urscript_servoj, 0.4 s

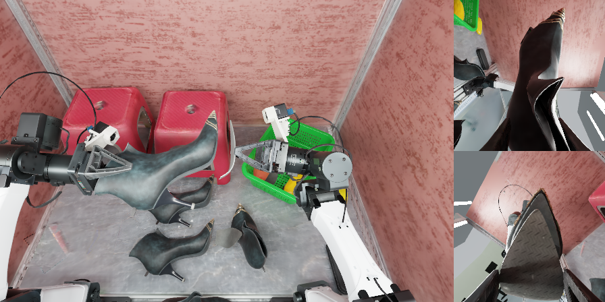R joints 10 67 57 50 -74 92, 230 -98 457, 6 98 17, 62 9 -78, 65. L joints -3 74 101 -88 83 -24, 177 124 451, 1 -99 -12, -8 -12 99, 49. Camera -121 -69 891, 63 -1 -78, 0 -100 1
servoj([0.1671, 1.1645, 1.0001, 0.8760, -1.2869, 1.6007]) # right
rq_move(78) # right
servoj([-0.0562, 1.2909, 1.7662, -1.5434, 1.4455, -0.4103]) # left
rq_move(122) # left

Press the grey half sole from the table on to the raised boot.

servoj([0.1713, 1.2097, 1.0731, 0.7225, -1.2927, 1.5122]) # right
rq_move(91) # right
rq_move(240) # left
